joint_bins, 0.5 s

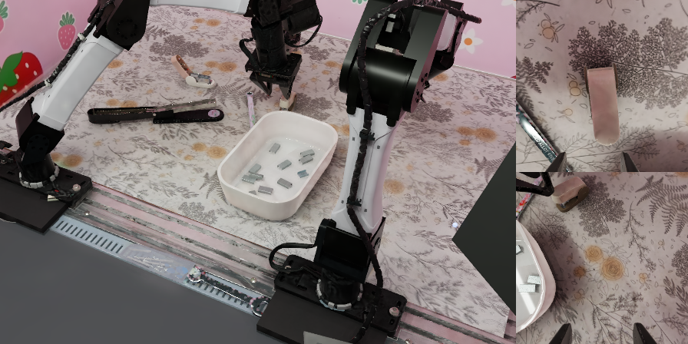R joints -2 98 71 -45 -34 -53, 373 -226 137, 29 55 -78, 84 -53 -6, 45. L joints -42 135 118 -62 -7 -43, 391 -13 68, 23 -4 -97, 3 -100 5, 40. Camera -535 -444 795, 65 34 -69, 45 -89 -2

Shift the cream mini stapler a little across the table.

128 128 128 127 128 128 118 120 135 135 126 117 112 107
